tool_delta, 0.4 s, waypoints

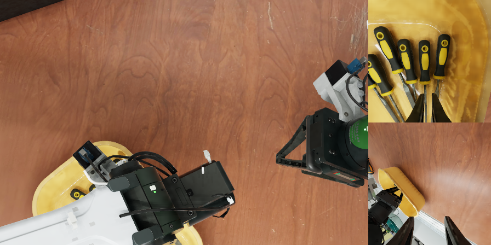R 143 623 131, -56 82 -5, 82 55 -16, 42. L -70 719 86, -16 97 19, 72 -2 69, 11. Camera 756, 0 96 28, 100 0 0

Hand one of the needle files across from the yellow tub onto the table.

R500500500500500500499 L495491524508503502499
